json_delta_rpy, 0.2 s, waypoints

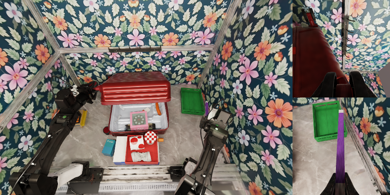R 234 -431 218, 66 -24 -71, -35 -94 0, 14. L 383 224 385, 93 -37 -8, 8 -1 100, 46. Camera -135 -72 897, 64 0 -77, -2 -100 -2

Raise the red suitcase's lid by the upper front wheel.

{"right": {"position": {"x": -0.1, "y": -0.2, "z": -0.2}, "rotation": {"roll": 0.0, "pitch": 0.1, "yaw": -0.1}, "grip": 0.00}, "left": {"position": {"x": 36.7, "y": 3.0, "z": 44.4}, "rotation": {"roll": -0.7, "pitch": -3.9, "yaw": 1.5}, "grip": 0.38}}
